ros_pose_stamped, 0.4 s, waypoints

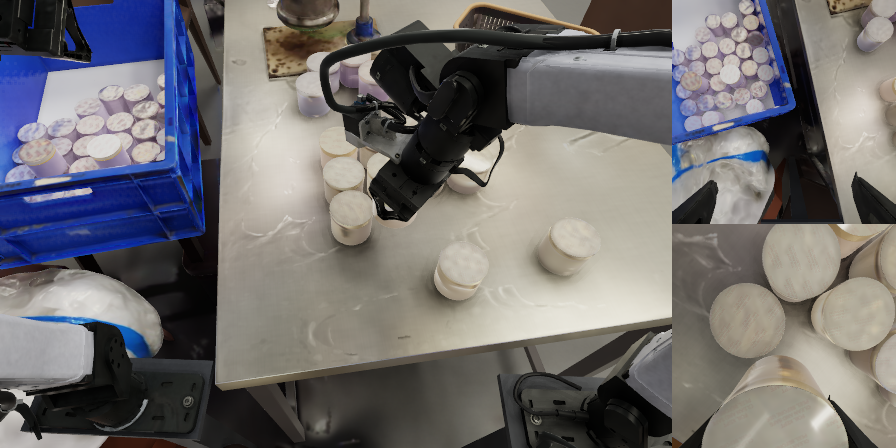R 257 -48 106, 20 23 -95, 80 -60 2, 64. L 276 343 313, 51 1 -86, -1 -100 -2, 92. Camera -95 9 565, 55 5 -83, 5 -100 -3
right_pose: {position: {x: 0.2575, y: -0.0481, z: 0.1062}, orientation: {x: -0.883, y: -0.444, z: -0.140, w: 0.058}}
right_gripper: {position: 0.0644}
left_pose: {position: {x: 0.2764, y: 0.3428, z: 0.3130}, orientation: {x: -0.965, y: 0.007, z: -0.262, w: 0.007}}
left_gripper: {position: 0.0918}

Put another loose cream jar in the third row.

right_pose: {position: {x: 0.2678, y: -0.0730, z: 0.0661}, orientation: {x: -0.876, y: -0.464, z: -0.115, w: 0.070}}
right_gripper: {position: 0.0578}
left_pose: {position: {x: 0.2764, y: 0.3428, z: 0.3132}, orientation: {x: -0.965, y: 0.007, z: -0.263, w: 0.007}}
